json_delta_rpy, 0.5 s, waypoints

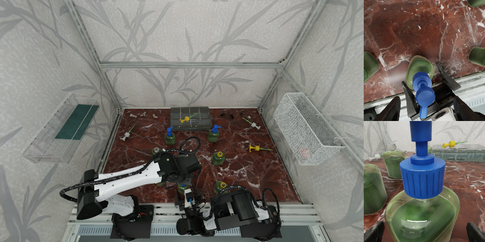R 109 50 46, 96 26 -9, 26 -96 -3, 92. L 125 55 170, 21 -20 -96, -18 -97 17, 60. Camera -115 56 886, 64 1 -77, 1 -100 -1

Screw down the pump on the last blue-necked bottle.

{"right": {"position": {"x": -0.3, "y": 0.2, "z": -11.3}, "rotation": {"roll": -1.7, "pitch": -0.8, "yaw": 0.2}}, "left": {"position": {"x": -2.0, "y": -1.7, "z": -27.9}, "rotation": {"roll": 5.1, "pitch": 3.0, "yaw": 3.5}, "grip": 0.65}}
